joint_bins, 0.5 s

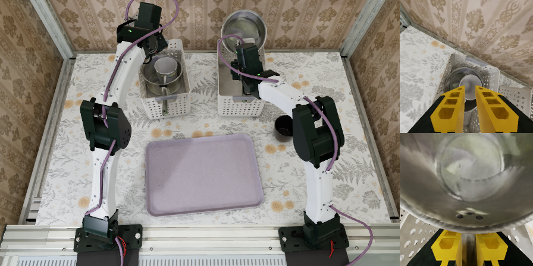R joints 19 124 94 -6 18 9, 570 -119 136, 83 2 -56, 5 -100 5, 11. L joints -18 134 140 -56 -14 -40, 583 194 210, 66 8 -75, 41 -87 27, 16. Camera -161 28 956, 48 0 -88, 0 -100 0

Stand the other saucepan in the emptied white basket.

129 125 121 125 126 131 0 128 128 128 128 128 128 42
